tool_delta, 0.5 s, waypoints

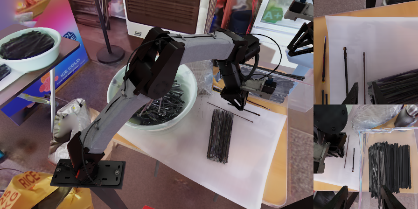R 411 353 498, -54 84 10, 44 18 88, 50. L 280 512 407, 43 85 -30, -56 -1 -83, 22. Camera 574, -2 78 63, 100 3 0

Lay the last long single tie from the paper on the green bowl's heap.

R500500500500500500499 L510496527501497499507
